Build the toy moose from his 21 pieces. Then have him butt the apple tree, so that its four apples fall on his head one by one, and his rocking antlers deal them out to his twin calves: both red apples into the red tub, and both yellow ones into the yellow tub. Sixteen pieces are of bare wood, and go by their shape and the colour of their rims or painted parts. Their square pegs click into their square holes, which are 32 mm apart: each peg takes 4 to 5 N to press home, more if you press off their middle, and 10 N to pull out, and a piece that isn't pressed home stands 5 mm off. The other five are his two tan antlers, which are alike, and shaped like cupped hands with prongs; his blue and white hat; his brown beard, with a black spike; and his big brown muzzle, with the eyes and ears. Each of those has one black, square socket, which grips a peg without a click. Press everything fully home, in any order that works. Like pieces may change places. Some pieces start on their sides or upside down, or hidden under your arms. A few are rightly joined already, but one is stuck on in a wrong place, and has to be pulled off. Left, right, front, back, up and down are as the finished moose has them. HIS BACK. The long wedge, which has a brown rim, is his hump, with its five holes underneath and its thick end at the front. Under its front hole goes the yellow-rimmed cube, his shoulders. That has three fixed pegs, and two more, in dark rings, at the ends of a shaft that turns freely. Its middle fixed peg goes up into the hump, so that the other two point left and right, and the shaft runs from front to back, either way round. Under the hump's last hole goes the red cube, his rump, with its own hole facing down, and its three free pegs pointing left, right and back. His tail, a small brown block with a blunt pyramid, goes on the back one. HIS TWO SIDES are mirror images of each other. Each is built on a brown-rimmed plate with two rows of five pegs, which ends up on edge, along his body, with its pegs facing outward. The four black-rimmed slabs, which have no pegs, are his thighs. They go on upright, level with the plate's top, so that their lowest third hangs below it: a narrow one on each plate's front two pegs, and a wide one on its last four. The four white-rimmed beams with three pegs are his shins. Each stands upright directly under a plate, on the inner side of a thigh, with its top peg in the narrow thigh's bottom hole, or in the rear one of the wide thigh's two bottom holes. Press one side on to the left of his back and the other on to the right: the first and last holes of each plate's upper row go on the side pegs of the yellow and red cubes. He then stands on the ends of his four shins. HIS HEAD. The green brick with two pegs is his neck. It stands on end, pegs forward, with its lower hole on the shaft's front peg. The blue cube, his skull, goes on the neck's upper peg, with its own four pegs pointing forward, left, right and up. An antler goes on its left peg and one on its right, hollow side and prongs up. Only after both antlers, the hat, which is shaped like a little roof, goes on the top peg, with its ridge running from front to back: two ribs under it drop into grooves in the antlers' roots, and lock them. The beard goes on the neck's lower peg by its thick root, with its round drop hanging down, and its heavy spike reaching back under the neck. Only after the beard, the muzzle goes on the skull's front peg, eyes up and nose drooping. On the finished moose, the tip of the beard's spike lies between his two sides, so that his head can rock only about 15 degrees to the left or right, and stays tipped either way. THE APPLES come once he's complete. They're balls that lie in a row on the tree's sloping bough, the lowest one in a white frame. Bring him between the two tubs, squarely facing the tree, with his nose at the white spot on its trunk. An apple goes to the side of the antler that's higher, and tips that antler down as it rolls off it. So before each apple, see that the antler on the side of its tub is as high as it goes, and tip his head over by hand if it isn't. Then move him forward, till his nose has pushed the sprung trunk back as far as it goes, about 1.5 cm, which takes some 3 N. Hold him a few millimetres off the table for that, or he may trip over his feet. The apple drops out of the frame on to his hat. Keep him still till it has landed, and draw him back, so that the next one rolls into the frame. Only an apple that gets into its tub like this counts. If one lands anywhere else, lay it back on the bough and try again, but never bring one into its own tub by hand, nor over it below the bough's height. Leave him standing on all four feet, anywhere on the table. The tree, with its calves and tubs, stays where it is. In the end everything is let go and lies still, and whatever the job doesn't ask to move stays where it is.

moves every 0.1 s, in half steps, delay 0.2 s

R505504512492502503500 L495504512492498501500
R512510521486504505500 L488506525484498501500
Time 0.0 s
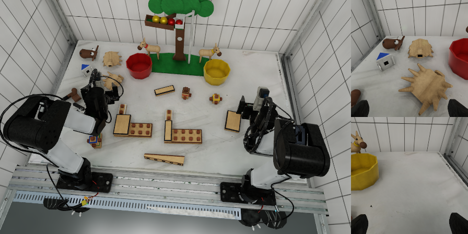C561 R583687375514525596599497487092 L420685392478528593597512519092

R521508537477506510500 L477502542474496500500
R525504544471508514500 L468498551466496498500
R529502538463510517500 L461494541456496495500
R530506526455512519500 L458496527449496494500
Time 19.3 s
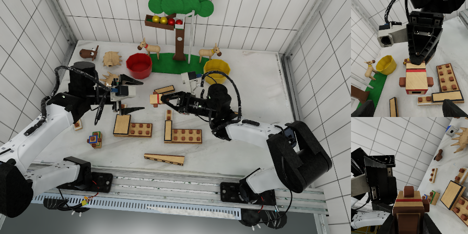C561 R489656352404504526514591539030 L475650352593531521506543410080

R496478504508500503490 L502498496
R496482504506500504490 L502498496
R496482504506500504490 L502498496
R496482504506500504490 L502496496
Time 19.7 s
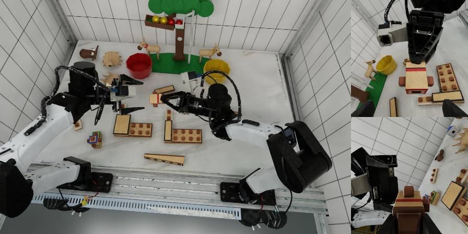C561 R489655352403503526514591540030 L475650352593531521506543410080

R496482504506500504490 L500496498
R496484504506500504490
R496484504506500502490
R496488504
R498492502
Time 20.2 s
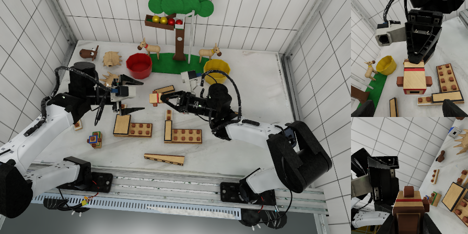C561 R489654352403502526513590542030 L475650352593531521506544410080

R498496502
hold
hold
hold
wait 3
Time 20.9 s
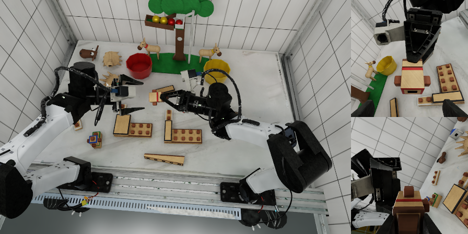C561 R489653353403501526512590543030 L475650352593531521506544410080

hold
hold
hold
hold
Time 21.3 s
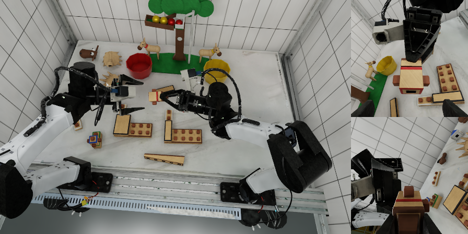C561 R489652353403501526512589543030 L475650352593531521506544410080

hold
hold
hold
hold
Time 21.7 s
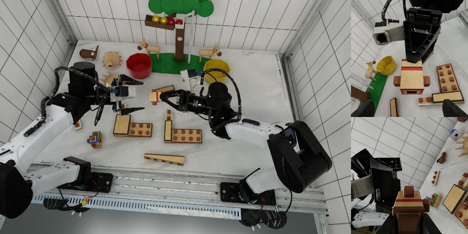C561 R489653353403501526513589543030 L475650352593531521506544410080

L518506501498502502500
L532512502
L534514504
L531518512
L523518516496494502500
L523518518496494502500
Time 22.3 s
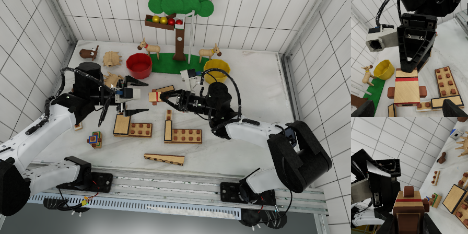C561 R489653353403501526513589543030 L480650350594530518502545411080

L515516517496494502500
L515516515496494502500
L515514513496494502500
L517516513494494502500
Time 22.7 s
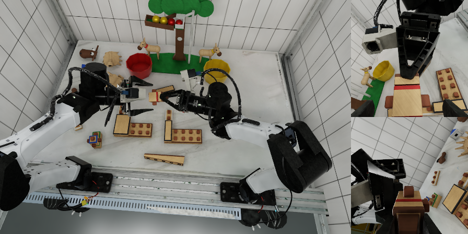C561 R489653353403501526513589543030 L483651351593531518502546411080

L517518513494494502500
L511516513494494502500
L507514512496494502500
L503512510496496502500
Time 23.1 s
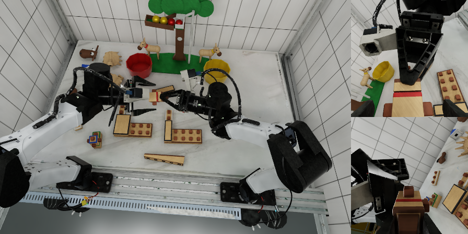C561 R489653353403501526513589543030 L485652352593531518503545411080

L503512508496496502500
L503512508494496502500
L501512508496496500500
L501512508496496500500
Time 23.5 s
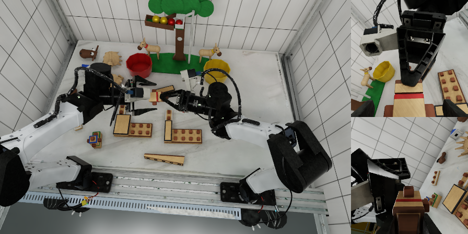C561 R489653353403501526513589543030 L485652352593531519503545411080

L501514508494496500500
L501512508494496502500
L500512506494496502500
L500512506494496502500
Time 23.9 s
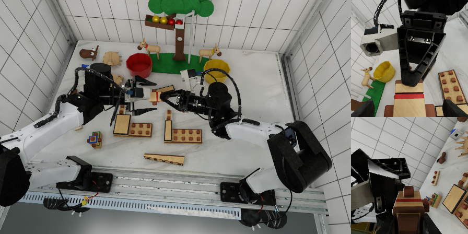C561 R489653353403501526513589543030 L486652352593530519503546411080

L500512506494496502500
L500512506494496502500
L500512506494496502500
L500512506494496502500
L500512506
L500510504
L500506502
hold
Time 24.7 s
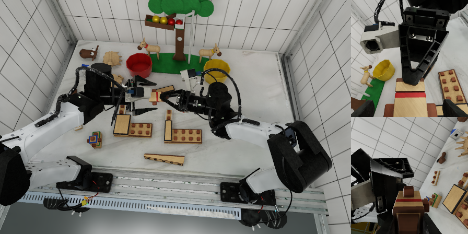C561 R489653353403501526513589543030 L485653353593531520504544410080

hold
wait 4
L500502500500500500460
L500502500500500500460
L500500500500500500460
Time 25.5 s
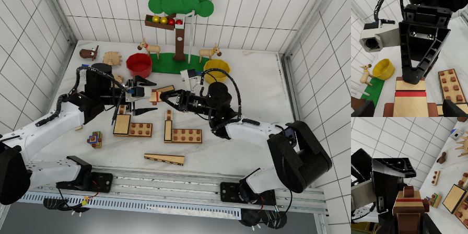C561 R489653353403501526513589543030 L485653353593532520505543410060

L500500500500500500460
L500500500500500500460
L500500500500500500460
hold
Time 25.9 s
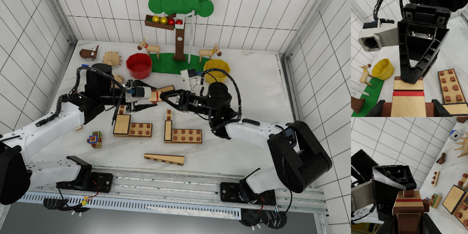C561 R489653353403501526513589543030 L486654353593532520504543410053

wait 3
R509494507502504502490 L491512509496494504490
R515486517504510504490 L481526515493488509490
R522482524509516507490 L475536520491480509490
R528476528511524511490 L469546520487474511490
R528472528511518513490 L470548522487478509490
R530466530513512515490 L466548525487484509490
R531464534513510509490 L464548527487486519490
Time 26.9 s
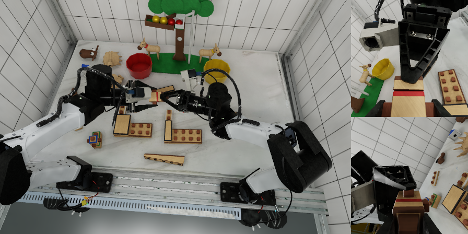C561 R489654353404502527513590542030 L486655353593531520506542410053

R531466536512510503490 L460552525484484527490
R533464538512518501490 L456556525484476531490
R533462540514528499490 L450558526482466531490
R533476514508514501490 L457528511493484515490
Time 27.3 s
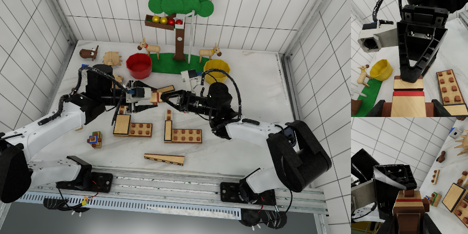C561 R489654353403502525513590541030 L486654353593532518503542409053

R533488490504498504490 L462494497506502496490
R523490482504492506490 L475492488508510493490
R511516483496490502490 L494480478509516491490
R507528491492496499490 L503472484511514491490
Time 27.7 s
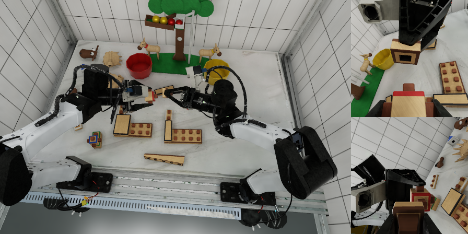C561 R493648353404499527512588546030 L480658355590536523508539408053

R508528499494500498490 L501474488510510493490
R508528501494502496490 L499476492510508493490
R508528503494504496490 L499476492510506493490
R508528505492504497490 L500476494510506495490
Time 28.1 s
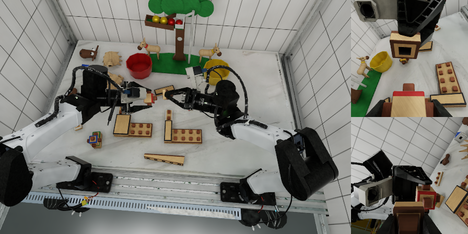C561 R493648352403499524510588546030 L481657354592535521506540408053

R508528505492504497490 L498478494510506495490
R508528505492504497490 L498478494510506495490
R508528505492504497490 L498478494510506495490
R508528505492504497490 L498478494508506495490
R506526504494504496490 L498478494508506495490
R504518504 L498478494508506495490
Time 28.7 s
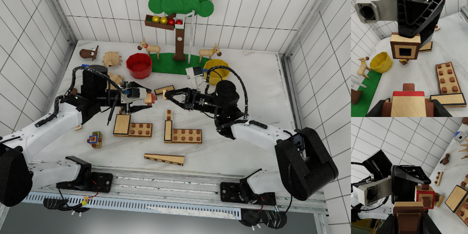C561 R493650352403500524511589544030 L481657354592534520505540409053

R500512504 L498478494508506495490
R500508504 L498478494508506495490
R500508504 L498478494508506495490
R500508504 L498478494508504495490
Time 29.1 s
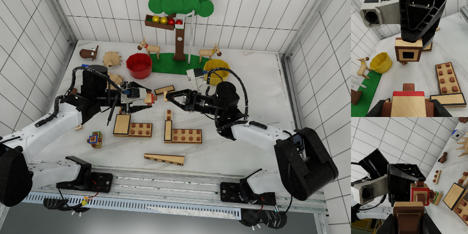C561 R493651352403500524511589544030 L481657354592534520505540409053

R500508504 L500480496508504495490
R500508504 L500484496506504496490
R500508504 L500490498
R500508502 L500490500
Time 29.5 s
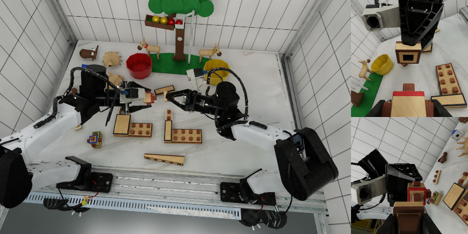C561 R493651352403500524511589544030 L480656353592533519504542409053

R500506502 L500490500
L500490502
L500490502
L500492502
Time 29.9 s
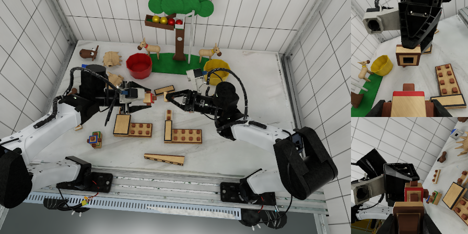C561 R493652352403501525512590543030 L480656353593532519504542409053

L500490502
L502492502
L500492502
L500492502
L500492502
R499510512508510493490 L500494506490494497490
R498520524515518487490 L501496510475490494490
R498522526515520485490 L501502518453480491490
R499524520513516483490 L502508526435472489490
R497518512509512485490 L502510534421466486490
R497516510509510487490 L501510540415460484490
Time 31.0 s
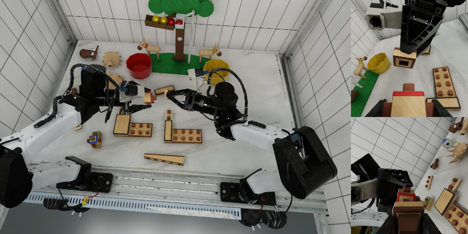C561 R494654356406504533520586547030 L480657353593533518510526404053

R497510508509508487490 L499506546412456482490
R497510508509508487490 L500504548412454480490
R496508506509506487490 L500504548410452480490
R494506506509506489490 L500504548410452480490
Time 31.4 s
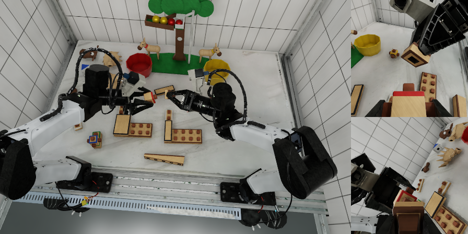C561 R495657358408508539528582549030 L481660357592535519527481406053

R494504506509506489490 L500504548412452478490
R494502506509506489490 L498506550412450478490
R495502508509506489490 L498508548412450478490
R495500508509506489490 L498508550412450478490
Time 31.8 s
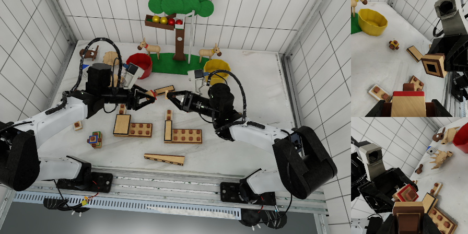C561 R495659359411512543535579551030 L480664363590538522542436436053

R495500508511506489490 L498506550414448478490
R494498506511506489490 L498506550416448476490
R494498506509506489490 L498508548416446476490
R494498506509506489490 L496510550416446476490
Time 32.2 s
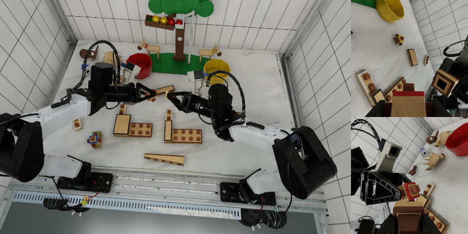C561 R495661360413515547541575552030 L480667367589539524545414475053

R497498508509504489490 L496510550416446476490
R497496508509504489490 L496510550416446474490
R497496508509504489490 L496510548424448475490
R494494506511504489490 L495510544430452477490
